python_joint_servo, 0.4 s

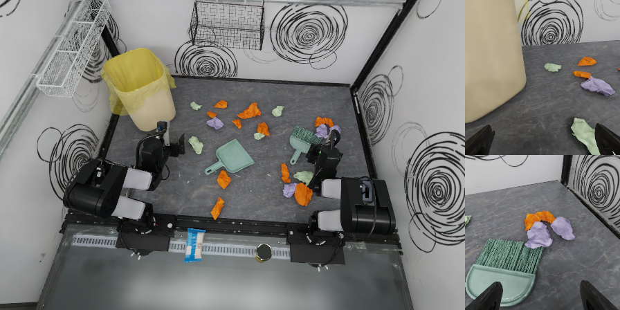R joints -1 77 10 42 15 9, 327 -352 89, 87 -27 -41, -30 -95 -3, 72. L joints -11 79 9 52 -7 0, 335 255 111, 95 -8 -30, -9 -100 -3, 93. Camera -198 -13 945, 48 2 -88, 6 -100 1
right.servo_j([-0.014, 1.349, 0.181, 0.734, 0.257, 0.150])
right.gripper.move(0.072)
left.servo_j([-0.198, 1.375, 0.155, 0.904, -0.122, -0.003])
left.gripper.move(0.093)

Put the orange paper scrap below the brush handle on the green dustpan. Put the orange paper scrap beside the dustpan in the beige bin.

right.servo_j([0.225, 1.042, 0.392, -0.233, 0.139, 0.196])
right.gripper.move(0.071)
left.servo_j([-0.794, 1.233, 0.447, -0.099, -0.650, -0.590])
